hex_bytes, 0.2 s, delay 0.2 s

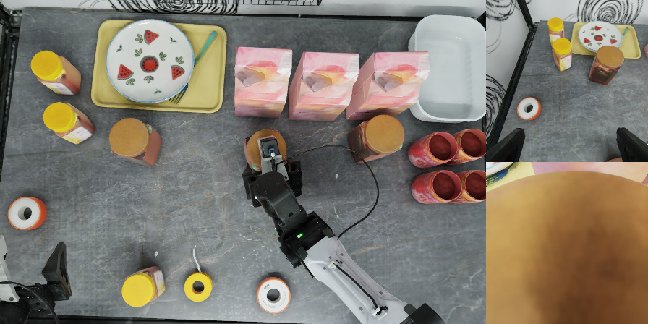R 61 822 124, -19 69 70, 97 2 25, 72. L -324 615 -48, -6 62 78, 100 0 7, 90. Camera 865, 1 99 15, 100 -1 0

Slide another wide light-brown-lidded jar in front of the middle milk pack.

81390180D7DA80B81C360800800800800800800000
